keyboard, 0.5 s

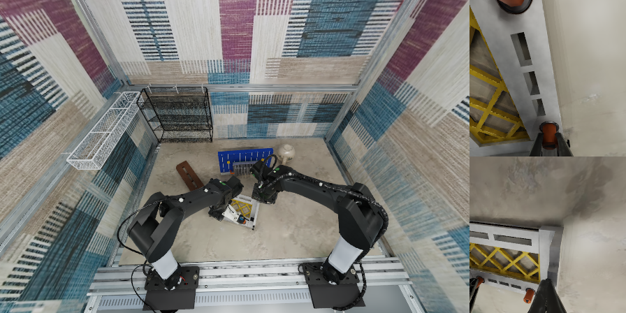R 102 724 328, -20 98 7, 94 21 -27, 0. L -81 764 283, -12 99 6, -46 0 -89, 14. Camera 799, -1 77 63, 100 1 0

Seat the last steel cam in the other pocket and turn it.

R> a3 r57 s12 i6 e2 l1 z15 L> a2 r44 s1 i1 q2 z9
